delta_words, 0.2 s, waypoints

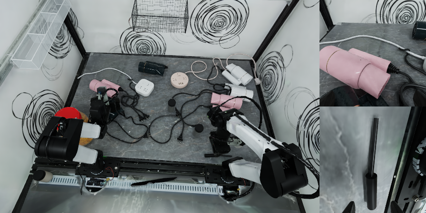R 268 818 223, 1 96 -26, 4 -26 -96, 41. L -274 778 506, -3 30 95, 100 3 2, 94. Camera 870, 0 87 50, 100 0 0

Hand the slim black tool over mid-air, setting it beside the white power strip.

R left 2 down 13 near 2 tipaway 5 tipleft 1 close 5
